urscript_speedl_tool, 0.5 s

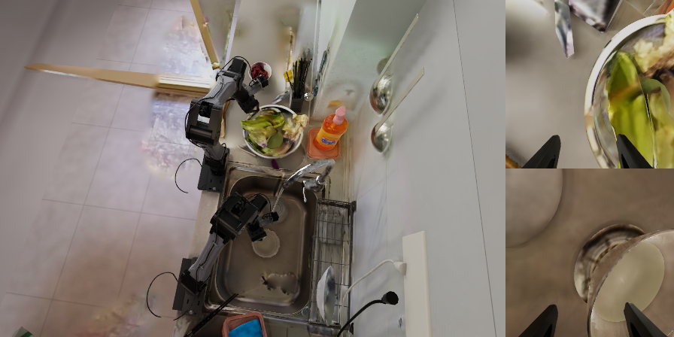R 26 1386 206, 27 93 -23, 36 -32 -88, 66. L 3 1109 697, 47 87 10, 46 -14 -88, 56. Camera 1428, 0 94 35, 100 0 0

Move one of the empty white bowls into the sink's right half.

speedl(in_tool([0.001, 0.000, 0.002, -0.01, 0.01, 0.00]), a=5) # right
rq_move(255) # right
speedl(in_tool([0.000, 0.000, -0.001, 0.00, 0.01, 0.00]), a=5) # left
rq_move(97) # left
